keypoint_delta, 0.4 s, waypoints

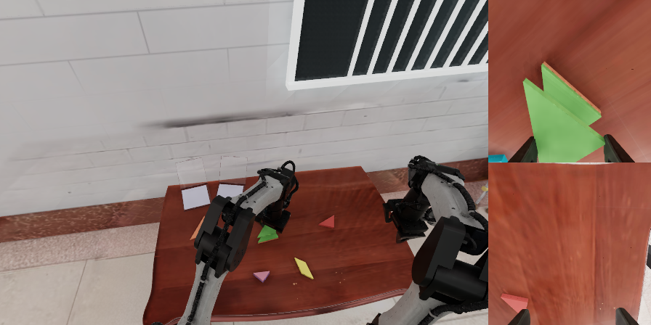R 438 690 385, -1 100 -1, 5 -1 -100, 66. L 75 776 447, 0 100 0, 87 0 -50, 53. Camera 824, -2 71 70, 100 2 0

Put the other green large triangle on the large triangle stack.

R500500500500500504500500496 L502521497497500502506501497
